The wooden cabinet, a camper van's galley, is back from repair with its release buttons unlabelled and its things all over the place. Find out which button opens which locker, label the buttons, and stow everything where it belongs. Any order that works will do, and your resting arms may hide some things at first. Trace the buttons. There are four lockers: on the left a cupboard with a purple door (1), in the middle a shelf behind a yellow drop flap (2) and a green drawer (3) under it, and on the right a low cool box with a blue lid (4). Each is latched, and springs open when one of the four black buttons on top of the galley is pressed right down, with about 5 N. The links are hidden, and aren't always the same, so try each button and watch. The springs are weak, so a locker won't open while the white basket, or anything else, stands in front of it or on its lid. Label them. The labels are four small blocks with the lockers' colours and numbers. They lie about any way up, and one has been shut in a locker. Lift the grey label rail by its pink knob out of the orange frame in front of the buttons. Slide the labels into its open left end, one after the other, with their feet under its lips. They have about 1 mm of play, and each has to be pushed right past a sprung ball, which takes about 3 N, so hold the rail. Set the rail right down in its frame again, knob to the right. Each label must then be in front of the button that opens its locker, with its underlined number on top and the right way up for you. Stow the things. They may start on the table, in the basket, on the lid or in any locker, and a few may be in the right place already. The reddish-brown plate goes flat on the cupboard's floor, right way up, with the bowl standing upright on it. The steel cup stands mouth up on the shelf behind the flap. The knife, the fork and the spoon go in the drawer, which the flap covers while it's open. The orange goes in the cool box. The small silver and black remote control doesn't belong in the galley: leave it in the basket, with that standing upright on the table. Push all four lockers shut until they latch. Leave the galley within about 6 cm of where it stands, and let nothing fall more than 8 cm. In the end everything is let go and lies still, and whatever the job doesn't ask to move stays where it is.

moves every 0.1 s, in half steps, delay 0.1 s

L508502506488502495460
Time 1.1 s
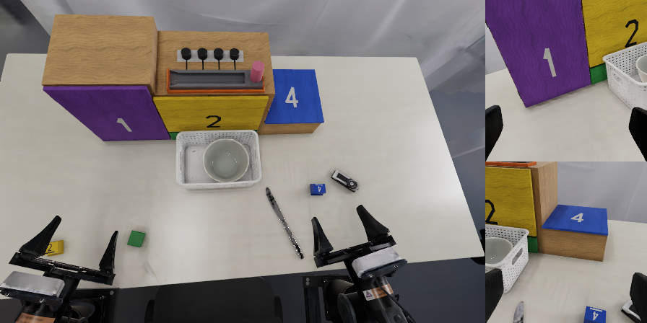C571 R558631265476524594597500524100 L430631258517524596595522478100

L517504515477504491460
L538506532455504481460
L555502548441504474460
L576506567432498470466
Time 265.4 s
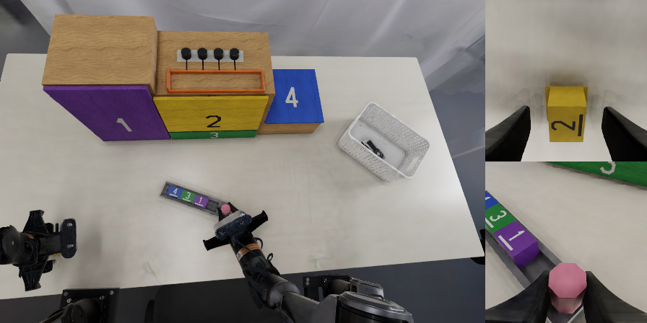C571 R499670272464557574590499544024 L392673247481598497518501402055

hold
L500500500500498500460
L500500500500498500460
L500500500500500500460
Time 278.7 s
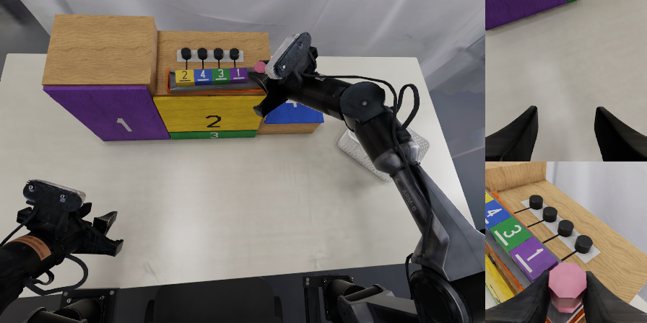C571 R512608335438548562564485576024 L438627264513587547595502470043

R506486504
R500488498
R492488494500498506490
R490488493500498506490
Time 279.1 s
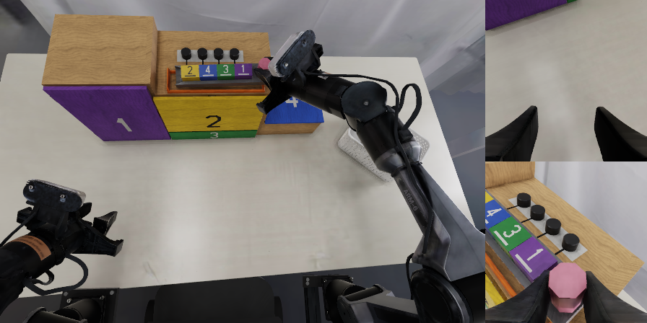C571 R514608337441548565565482573024 L438627264513587547595502470043

R490490493
R492492494
R494496494
R494498496
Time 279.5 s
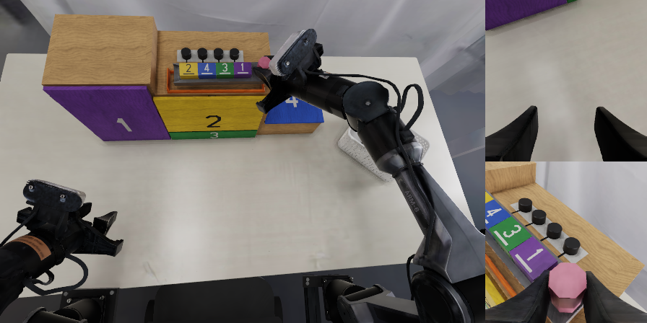C571 R514607336440547565566483573024 L438627264513587547595502470043

R496500498
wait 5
R500504502498502496490
R500504502497504492490
R500506504497504492490
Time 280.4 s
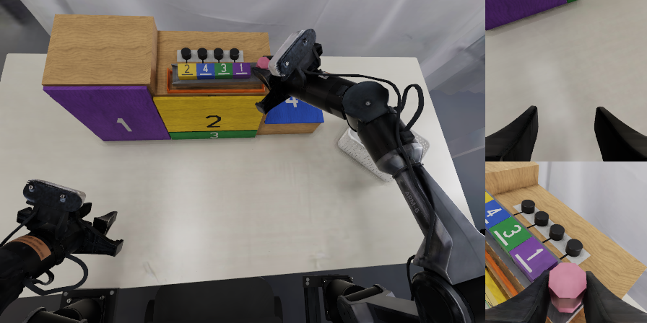C571 R513606336440547564565483574024 L438627264513587547595502470043

R500508504498504494490
R498510504
R498510506
R498510506500504500490
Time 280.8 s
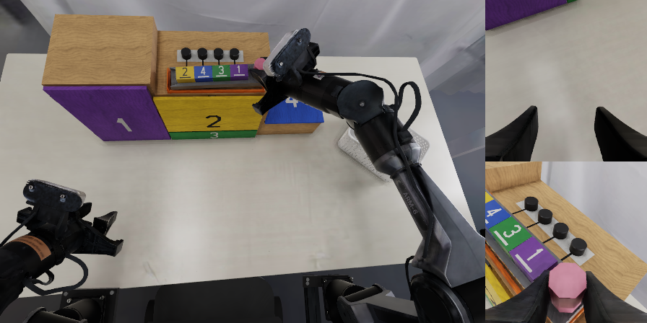C571 R512606335441549564564482574024 L438627264513587547595502470043

R498512508
R498514506498504502490
R498516506498502504490
R500520506498502506490
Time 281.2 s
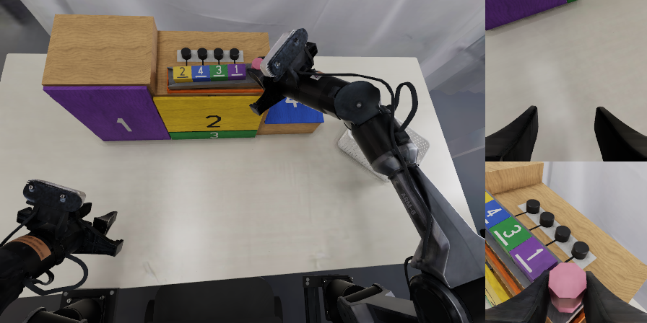C571 R511606335440549564564482574024 L438627264513587547595502470043

R502524506498502506490
R502526506496502506490
R504526506496502506490
R504524502496500506490
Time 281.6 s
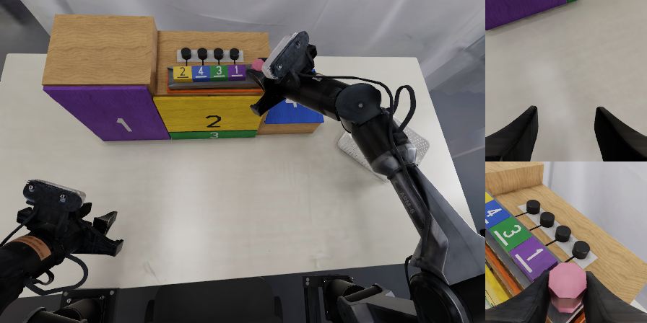C571 R511607335439547564565483574024 L438627264513587547595502470043

R504522496
R502520492
R503518490496498500490
R503518488494496498490
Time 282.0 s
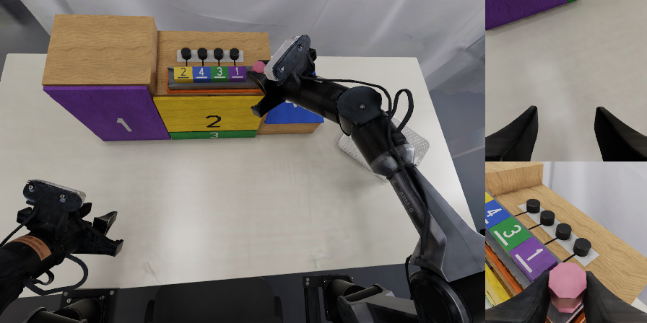C571 R511609335438546563565486574024 L438627264513587547595502470043

R501518488492496498490
R501524484488498497490
R503530480482498495490
R503530482480496495490
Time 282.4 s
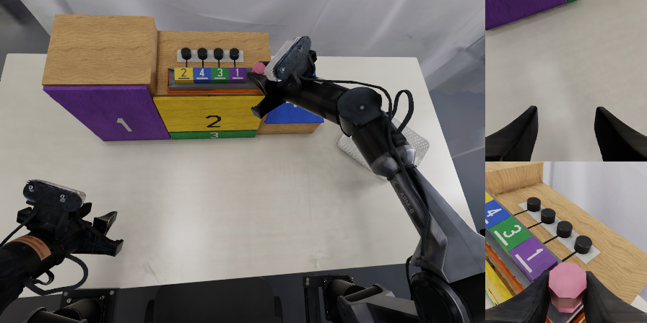C571 R512609335438546563566487574024 L438627264513587547595502470043

R501530484478494495490
R501530490478496497490
R502528498480500497490
R502528502480500497490
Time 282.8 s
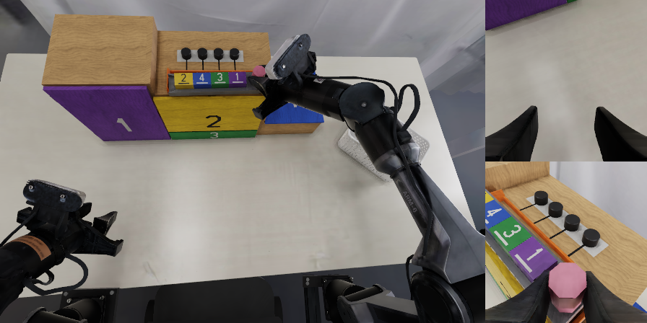C571 R512610333437552558564492576024 L438627264513587547595502470043

R502528504480500495490
R504530504480502495490
R506532506480504495490
R503524514488502497490
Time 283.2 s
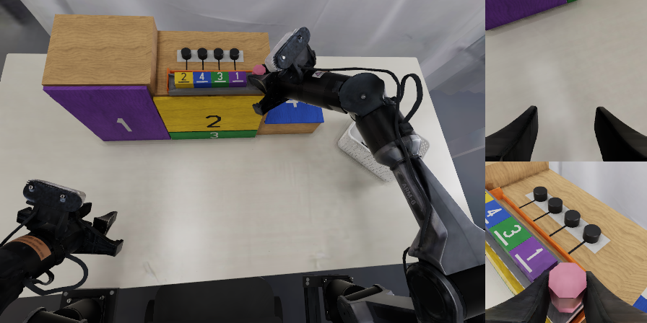C571 R512610333438556555565497576024 L438627264513587547595502470043

R498514524494502498490
R499516522
R501516516
R501516508
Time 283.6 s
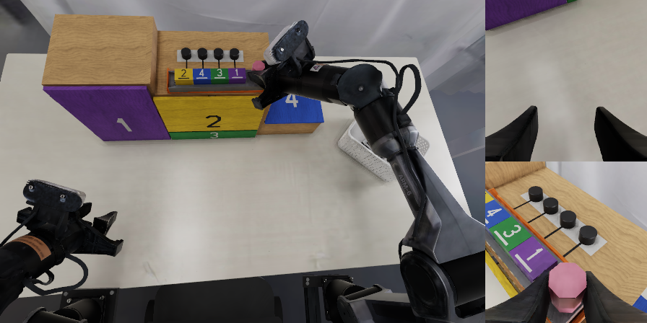C571 R511610336438558554565499576024 L438627264513587547595502470043

R502516506
R502516506
R504516506
R502516504
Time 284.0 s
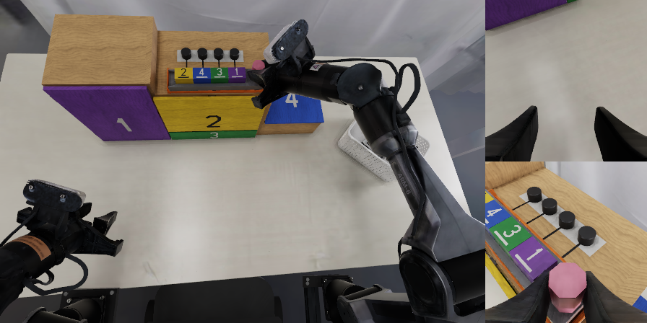C571 R511610336439558554565499576024 L438627264513587547595502470043

R502514504
R502514502
R502514502
R502510498
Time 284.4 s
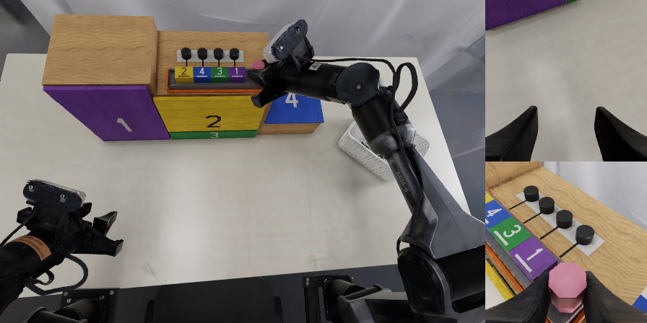C571 R511611337439558554566500575024 L438627264513587547595502470043

hold
hold
R500500498502498498514
R500500498502498498512
R500500498500498500510
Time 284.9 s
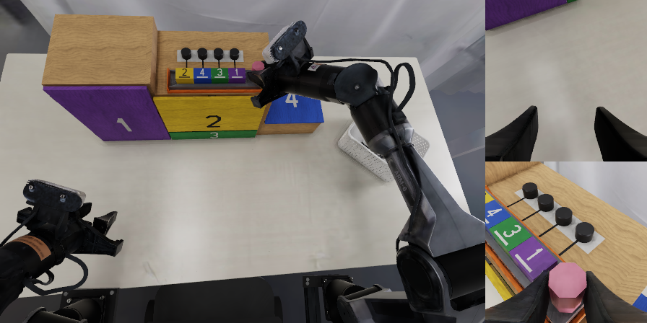C571 R512612337439559554566500575029 L438627264513587547595502470043

hold
hold
hold
R515486487
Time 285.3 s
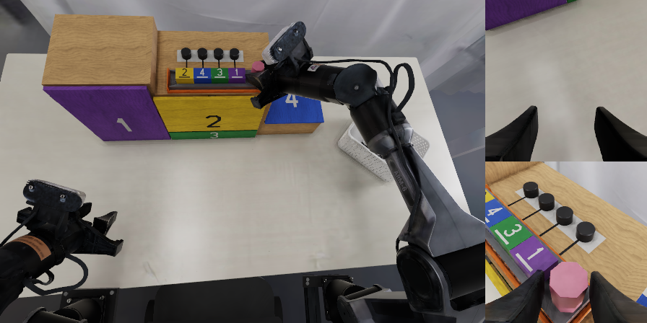C571 R511612337439559553566499575034 L438627264513587547595502470043

R528472474
R540466462498504498500
R547466459498510498500
R562502444488524493500
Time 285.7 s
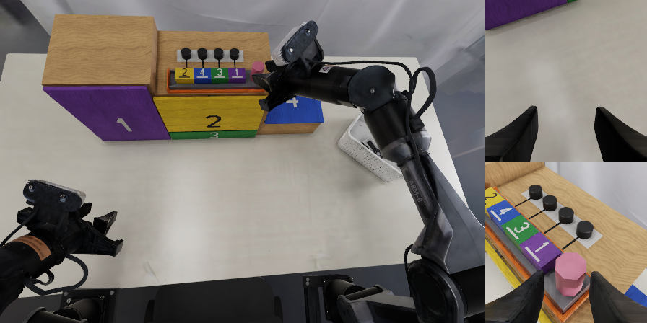C571 R515607333439558554566499575034 L438627264513587547595502470043

R575534429479538489500
R587562417475548486500
R592572414477552487500
R590574411481550489500
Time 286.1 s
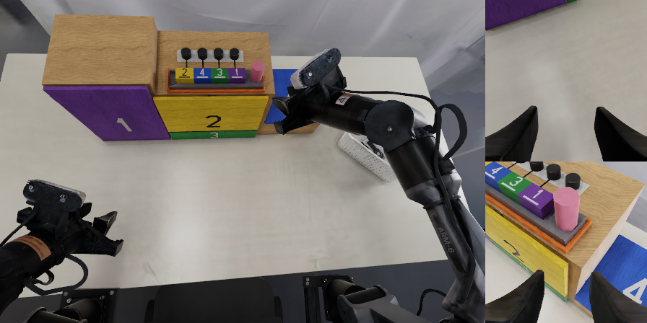C571 R527612319454568558579502561034 L438627264513587547595502470043

R588572413485548491500
R577560425491542491500
R568550438494536494500
R551534457498528496500
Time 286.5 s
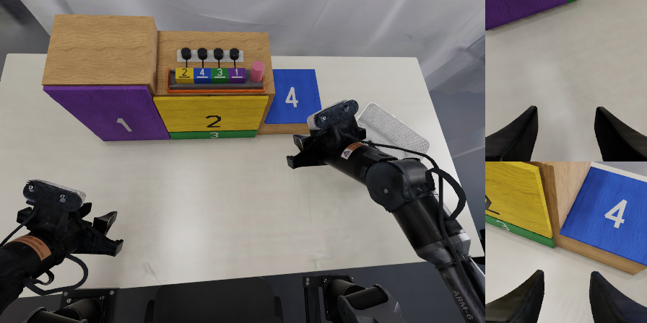C571 R541624304473576560592501539034 L438627264513587547595502470043

R536524472500520498500
R519510487500512498500
R508502499
R504498504
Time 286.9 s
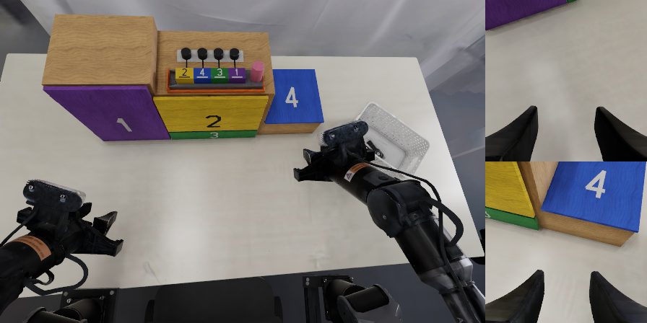C571 R547628298481577561596501529034 L438627264513587547595502470043

R502500504
hold
hold
hold
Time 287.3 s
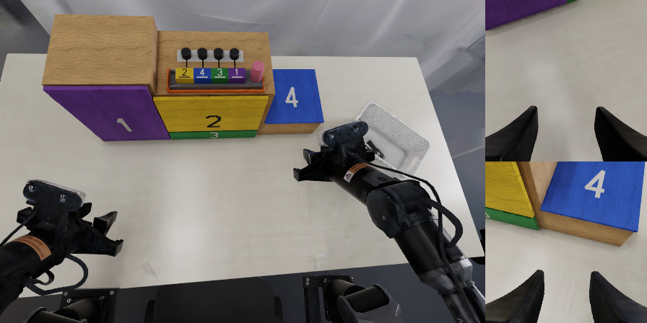C571 R547628298481577561596500529034 L438627264513587547595502470043

hold
hold
hold
hold
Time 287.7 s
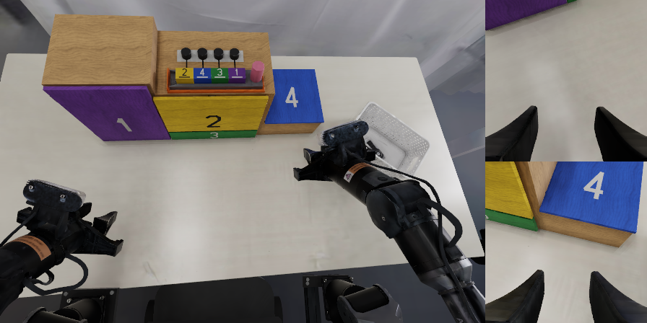C571 R547628299482577561596500529034 L438627264513587547595502470043

hold
hold
hold
hold
